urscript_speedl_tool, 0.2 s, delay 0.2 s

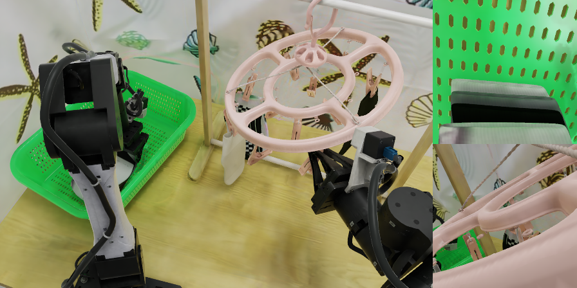R 169 506 398, -38 0 93, 90 24 36, 12. L -210 741 579, 0 100 -3, 92 -1 -39, 79. Camera 780, 1 77 63, 100 -1 0

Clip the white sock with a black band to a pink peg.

speedl(in_tool([0.000, 0.000, 0.000, 0.00, 0.00, 0.00]), a=5) # right
rq_move(233) # right
speedl(in_tool([0.000, 0.000, 0.000, 0.00, 0.00, 0.00]), a=5) # left
rq_move(55) # left
